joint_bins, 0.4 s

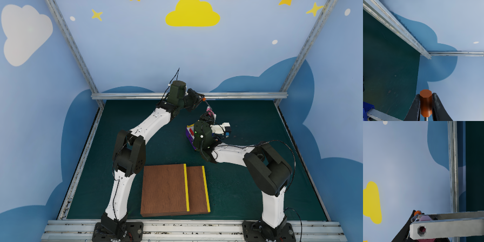R joints 43 112 65 44 60 97, 463 -89 221, 95 -32 -3, 0 7 -100, 20. L joints -28 129 115 -8 23 -76, 547 -56 242, 58 -74 -34, 13 -33 94, 14. Camera -126 36 892, 63 1 -78, 0 -100 -1

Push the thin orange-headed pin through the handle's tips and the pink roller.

128 128 128 128 128 128 0 127 128 127 129 127 128 0
